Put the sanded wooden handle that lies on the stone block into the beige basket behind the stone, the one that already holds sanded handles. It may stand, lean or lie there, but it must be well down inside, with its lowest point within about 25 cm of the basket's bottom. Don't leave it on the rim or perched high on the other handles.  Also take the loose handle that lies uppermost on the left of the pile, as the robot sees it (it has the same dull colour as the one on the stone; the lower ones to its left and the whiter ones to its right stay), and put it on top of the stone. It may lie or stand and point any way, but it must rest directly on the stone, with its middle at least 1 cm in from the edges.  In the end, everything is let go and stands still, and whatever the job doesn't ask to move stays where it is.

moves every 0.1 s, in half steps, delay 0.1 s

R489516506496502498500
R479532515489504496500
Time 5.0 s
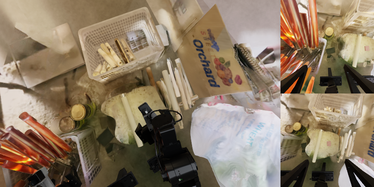C587 R506650234474588540584501554092 L420652180477589540585499552092

R466554525484508493500
R454570535480510491500
R456568535481512492500
R459566538482514491500
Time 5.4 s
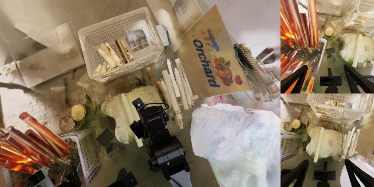C587 R500658237477592531585503553092 L420652180477589540585499552092

R459564538484516493500
R455568536482516491500
R453570538481516489500
R453568538481516489500
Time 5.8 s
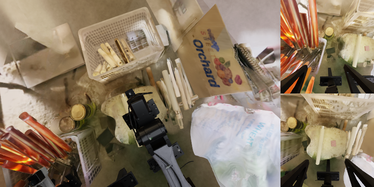C587 R494669241483596520587506548092 L420652180477589540585499552092

R452562539484514490500
R452558539485514491500
R452558536485514491500
R454562535484514490500
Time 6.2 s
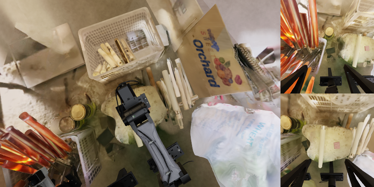C587 R486682247489599509590506543092 L420652180477589540585499552092

R455566531484514490491
R457570527482512491491
R462566520484510490494
R473548514487508493500
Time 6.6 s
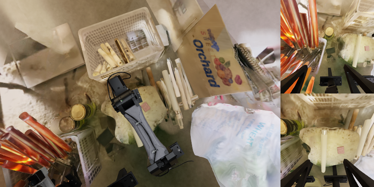C587 R479693253493600500592506538085 L420652180477589540585499552092

R476540509491508495487
R480534504492506496487
R480534504492506496492
R478534502492504496500
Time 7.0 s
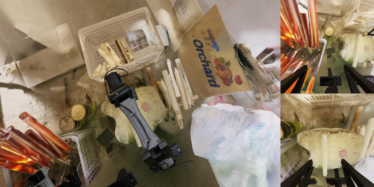C587 R477700255495600497594505535073 L420652180477589540585499552092

R481530502492504496500
R483524501492502496500
R484522500493502498500
R486522496492502496500
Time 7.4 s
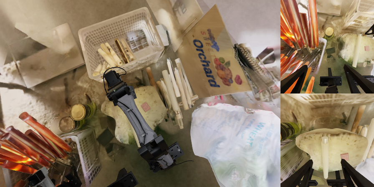C587 R475704257497600495594505534073 L420652180477589540585499552092

R485522491492502496500
R484522493492502496500
R487518490492502496500
R490512490493502498500
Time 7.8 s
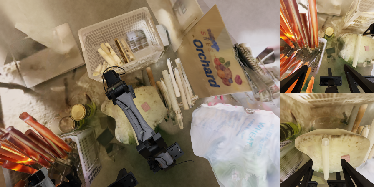C587 R474707258497600494594504533073 L420652180477589540585499552092

R492508491493502498500
R492506491493502498500
R492506491493502498500
R494508489493502498500
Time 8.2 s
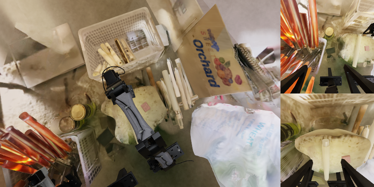C587 R474707258497600494594504533073 L420652180477589540585499552092

R497508484493500498500
R499504483493500498500
R501500486495500497500
R504502489
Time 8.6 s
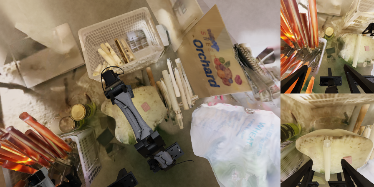C587 R472708258497600493594505533073 L420652180477589540585499552092

R505500493
hold
hold
hold
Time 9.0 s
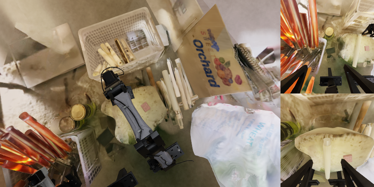C587 R473708256499600491595504532073 L420652180477589540585499552092

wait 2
R499522498496500498500
R499544496491500495500
R498566491485500491500
R497570490485500491500
R495558491488498492500
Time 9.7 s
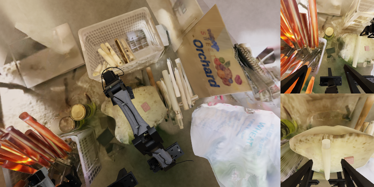C587 R473713256501599487595503532073 L420652180477589540585499552092

R493534495493498495500
R495526497496500498500
R497522497496500498500
R501524494495500497500
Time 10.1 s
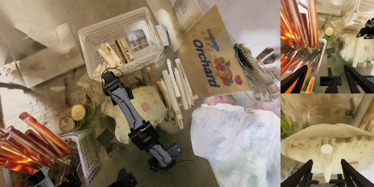C587 R473721254506598481595501533073 L420652180477589540585499552092

R501524494
R499522496
R499518496496500498500
R499520496
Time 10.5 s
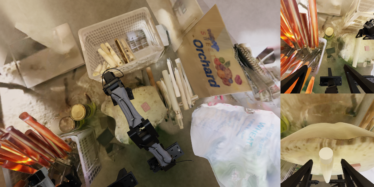C587 R473724254507597478595500532073 L420652180477589540585499552092

R501524494495500497500
R501520494
R499514496
R499506498
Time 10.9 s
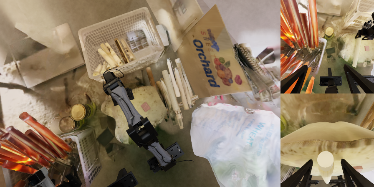C587 R474726253508597476595500532073 L420652180477589540585499552092

R497504500500500500460
R497504500500500500460
R499504498500500500460
R499504498500500500465
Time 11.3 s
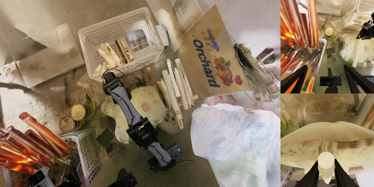C587 R474727253509597476595500532035 L420652180477589540585499552092

R500504500500500500467
R500504500500500500467
R500504500500500500467
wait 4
R501482502505500503490
R501460504509500508490
R503418507518502513490
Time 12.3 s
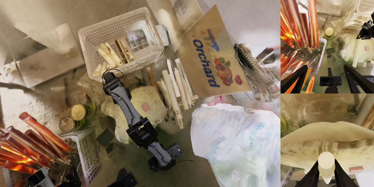C587 R473727253508597476595500532034 L420652180477589540585499552092

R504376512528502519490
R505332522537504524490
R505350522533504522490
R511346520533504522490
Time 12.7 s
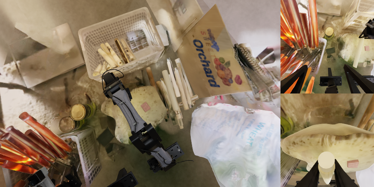C587 R473719253504598483595502532034 L420652180477589540585499552092

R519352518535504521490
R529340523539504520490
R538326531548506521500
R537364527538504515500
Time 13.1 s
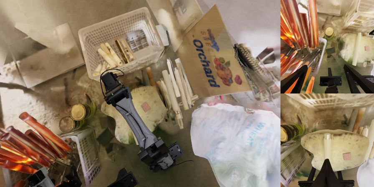C587 R472698256492600501594507532000 L420652180477589540585499552092

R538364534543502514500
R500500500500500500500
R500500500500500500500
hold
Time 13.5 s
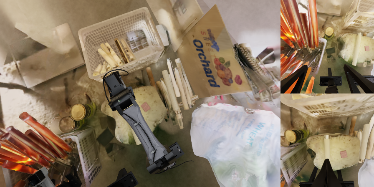C587 R475688258487599509595510531000 L420652180477589540585499552092

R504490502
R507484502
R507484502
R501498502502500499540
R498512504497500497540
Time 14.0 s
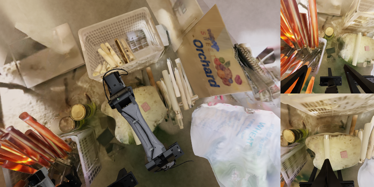C587 R474689258488599508595509531007 L420652180477589540585499552092

R491536505491498492540
R485552507487498490534
R485548504487498490527
R488534502491498492511
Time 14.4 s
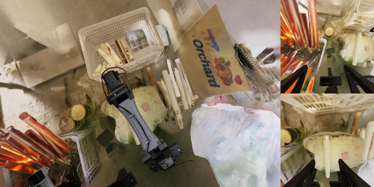C587 R473697259491600502595508531065 L420652180477589540585499552092

R493518501493498495500
R493510503495498497500
R494510502493498495500
R496510498493498495500
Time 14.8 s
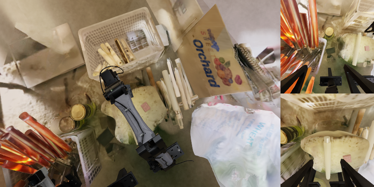C587 R471703259494600497595506531070 L420652180477589540585499552092

R496510495493498495500
R498508494495498497500
R497506497495500497500
R499506498
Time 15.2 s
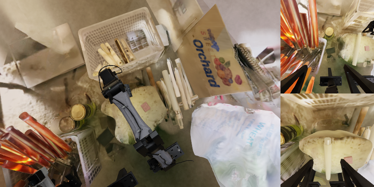C587 R470706259496600494595505532070 L420652180477589540585499552092

hold
R500494497
R500490497
R500490497
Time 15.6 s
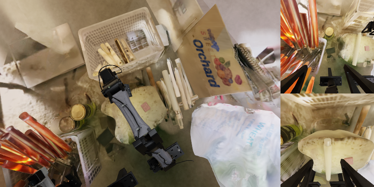C587 R470708260497600493595505532070 L420652180477589540585499552092

R500490497
R500490497
R500492497
R502496496
R502500496
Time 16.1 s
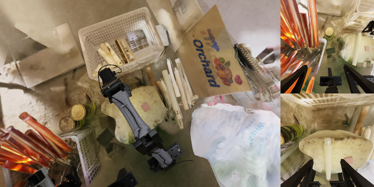C587 R470706260497600493595505532070 L420652180477589540585499552092

hold
hold
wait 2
R500518497495498497500
R501534494492498493500
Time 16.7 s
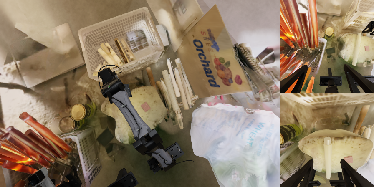C587 R470706259497600493595505532070 L420652180477589540585499552092

R501560489487498490500
R503570485484496490500
R503558487485498491500
R506550488488498492500
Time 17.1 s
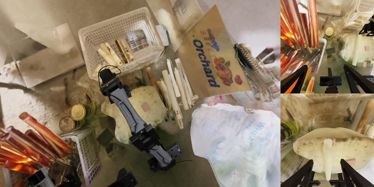C587 R470713258501599487595503532070 L420652180477589540585499552092

R505542491489498493500
R504530492492498496500
R504528492493498495500
R503522495495498497500
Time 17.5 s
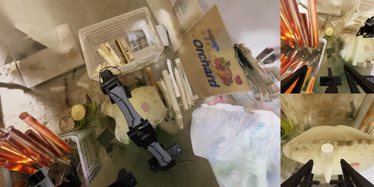C587 R470722256506598481595501532070 L420652180477589540585499552092

R503522495495498497500
R503518495
R503516495496498498500
R503516495496498498500
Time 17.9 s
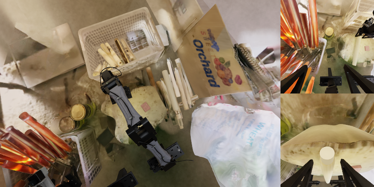C587 R471724256507597478595500532070 L420652180477589540585499552092

R503520495495498497500
R503522495495498497500
R503516495
R503506497
